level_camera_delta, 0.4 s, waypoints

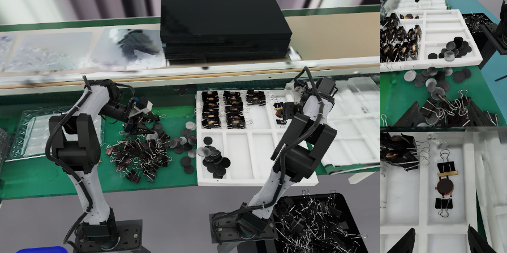R 393 752 567, 0 84 54, 100 1 -1, 61. L -148 703 481, 87 49 -10, -11 -2 -99, 57. Camera 877, -1 83 56, 100 2 0

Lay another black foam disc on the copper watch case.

R497495492500499499501 L500500500500500500501
